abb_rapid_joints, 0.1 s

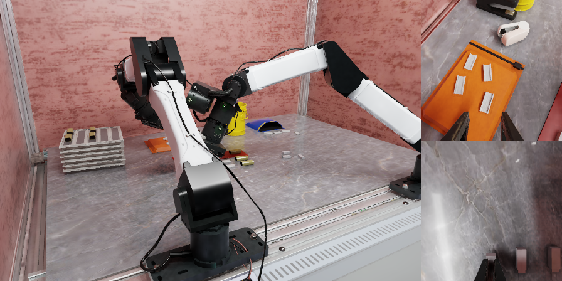R joints 54 145 126 -48 -10 -24, 312 188 26, 9 41 -91, 99 -16 2, 9. L joints 1 143 126 -49 39 56, 562 190 77, 29 -64 -71, -91 -42 0, 37. Camera -370 485 360, 85 -42 -32, -44 -90 0
T_ROB_R: MoveAbsJ [54.1,145.1,125.9,-47.5,-10.1,-24.2], vmax, fine, tool0;
T_ROB_R: g_MoveTo 8.5;
T_ROB_L: MoveAbsJ [0.5,143.4,126.5,-49.4,39.2,55.9], vmax, fine, tool0;
T_ROB_L: g_MoveTo 36.6;

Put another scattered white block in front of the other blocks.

T_ROB_R: MoveAbsJ [54.0,146.6,127.1,-47.9,-11.6,-24.2], vmax, fine, tool0;
T_ROB_R: g_MoveTo 2.6;
T_ROB_L: g_MoveTo 38.0;
